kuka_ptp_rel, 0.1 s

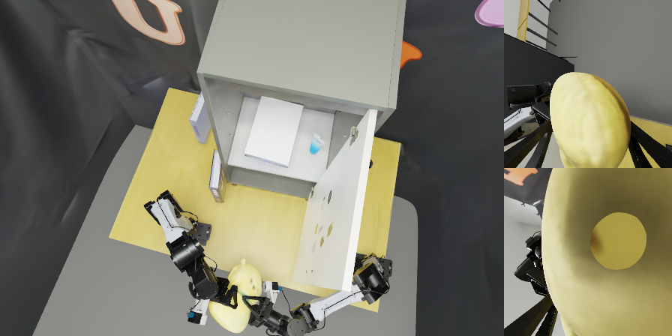R joints 130 114 85 40 57 103, -232 100 331, 30 95 11, -34 21 -92, 79. L joints -134 83 113 -76 2 54, -240 161 379, -50 -48 -72, -1 84 -55, 94. Camera -148 83 1519, 30 6 -95, 19 -98 0

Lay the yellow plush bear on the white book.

R: GRIP(42.2)
L: PTP_REL {A1 0.01, A2 0.03, A3 -0.15, A4 0.23, A5 0.02, A6 0.01}
L: GRIP(94.6)
